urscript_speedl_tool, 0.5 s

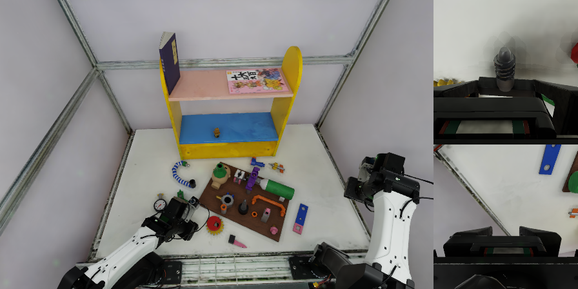R 477 658 323, 21 91 37, -89 3 45, 41. L -124 847 283, 32 88 35, -81 6 59, 60. Camera 877, -1 76 65, 100 2 0

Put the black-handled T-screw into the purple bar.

speedl(in_tool([0.000, 0.000, -0.001, 0.00, 0.00, 0.00]), a=5) # right
rq_move(143) # right
speedl(in_tool([-0.006, -0.001, -0.006, 0.00, -0.01, 0.00]), a=5) # left
rq_move(125) # left
